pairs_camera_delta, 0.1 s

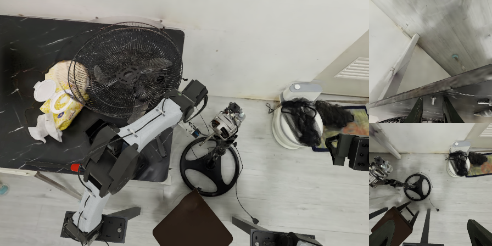R 383 48 518, 1 -18 98, 100 6 0, 92. L -42 -38 855, -19 0 98, -71 69 -14, 27. Camera 820, 0 -30 -95

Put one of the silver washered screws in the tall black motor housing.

R: position x=+0 y=+0 z=+0 | L: position x=-1 y=-1 z=+0 rotation rx=+0.1 ry=-0.1 rz=-0.2 grip=-5
